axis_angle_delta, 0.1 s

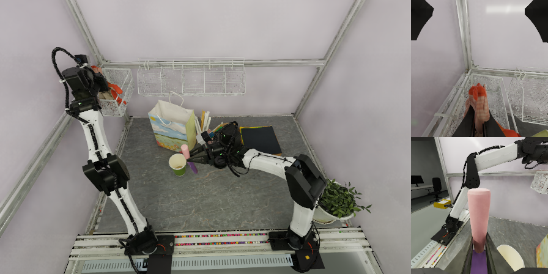R 262 132 274, -30 95 -1, 95 30 -2, 20. L 582 520 445, 99 13 -8, 13 -99 0, 9. Camera -119 76 875, 63 -2 -78, -3 -100 0

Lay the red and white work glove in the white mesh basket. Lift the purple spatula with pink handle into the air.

right rotation: 0.66 -0.75 0.00 0.2; gripper: 0.0
left position: 0.1 -0.3 -0.4; rotation: -0.44 0.65 -0.61 1.2; gripper: 0.0
